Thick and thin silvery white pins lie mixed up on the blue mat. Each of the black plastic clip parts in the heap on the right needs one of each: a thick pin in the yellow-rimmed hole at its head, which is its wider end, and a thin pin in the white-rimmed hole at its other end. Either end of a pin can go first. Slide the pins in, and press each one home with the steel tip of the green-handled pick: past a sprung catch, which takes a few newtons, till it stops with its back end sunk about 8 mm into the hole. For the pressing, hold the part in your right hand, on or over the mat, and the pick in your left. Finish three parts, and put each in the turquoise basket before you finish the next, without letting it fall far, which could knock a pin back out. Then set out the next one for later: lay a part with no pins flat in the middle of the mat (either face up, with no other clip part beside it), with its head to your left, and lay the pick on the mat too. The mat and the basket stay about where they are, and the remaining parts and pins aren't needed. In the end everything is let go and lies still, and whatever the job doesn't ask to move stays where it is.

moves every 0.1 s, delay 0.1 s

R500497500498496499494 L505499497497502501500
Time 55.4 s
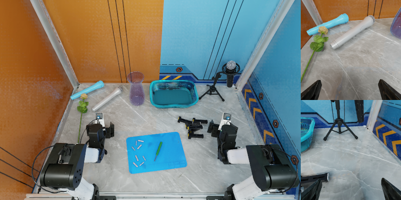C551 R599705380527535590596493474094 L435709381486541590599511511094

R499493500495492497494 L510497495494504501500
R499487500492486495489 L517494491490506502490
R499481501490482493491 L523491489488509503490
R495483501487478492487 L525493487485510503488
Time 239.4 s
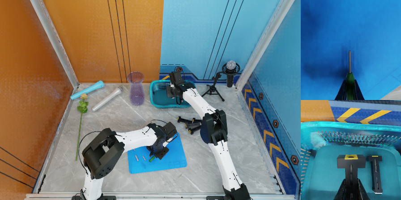C551 R536706438493577563599500511016 L512722342507599508571501430011

R509525507 L507505502
R509525507 L506502502
R509527507 L506502501
R509531505498502498490 L505502500
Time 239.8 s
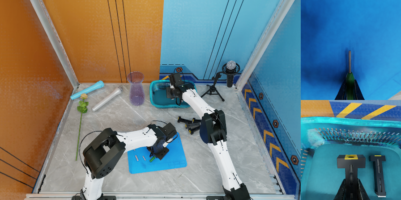C551 R536709439493577563599501511016 L513723342508599508571500430011

R510533503497502498490 L504502500
R510533503497502498490 L504502500
R510534503497501498490 L504502500
R510532503497501498490 L504501500
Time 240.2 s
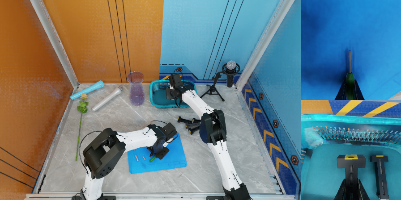C551 R536711439493577563599501510016 L513723342508599509571500430011

R510529502497501498490 L504501500
R510527502497501498490 L504502500
R510526502498501498490 L504502500
R510525502498501498490 L504501500
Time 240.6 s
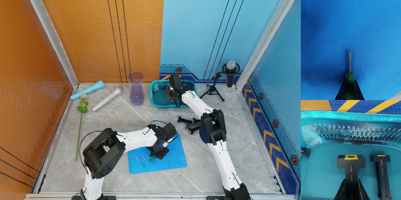C551 R536713439493577563599501510016 L513723342508599509571500430011

R511524502497501498490 L504501500
R510519503498501498490 L504501500
R510518503 L504501500
R510518503 L504502500
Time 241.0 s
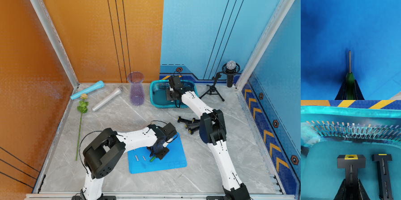C551 R536714439493577563599501510016 L513723342508599509571500430011

R510518503 L504501500
R510518503 L503501500
R510518503 L502501500
R510518503 L502501500
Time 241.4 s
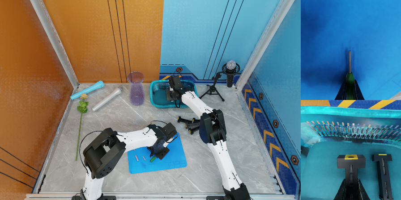C551 R536714439493577563599501510016 L513723342509599509571500430011

R510518503 L502501500
R510518503 L502501500
R509518502
R507516501
R503511499
R500505499
